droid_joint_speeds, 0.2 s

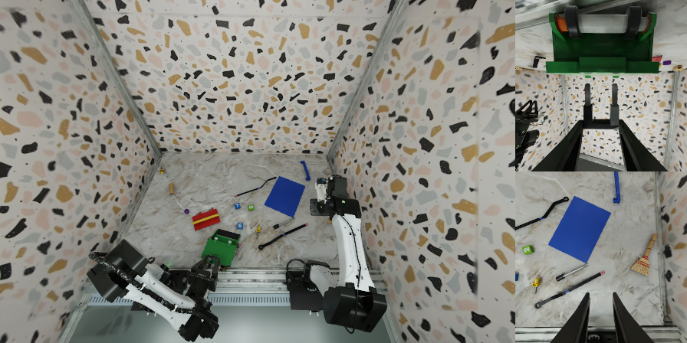R joints -10 60 60 -62 -6 -9, 244 -328 194, 48 1 -88, 2 -100 0, 30. L joints -122 93 46 -81 -63 48, 49 94 125, 91 -22 -35, 23 97 -1, 47. Camera -133 -52 872, 64 -3 -76, 0 -100 4

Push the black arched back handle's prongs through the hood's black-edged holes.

[0.00, 0.00, 0.00, 0.00, 0.00, 0.00, 0.68, -0.06, 0.22, 0.01, -0.07, 0.01, -0.22, 0.97]
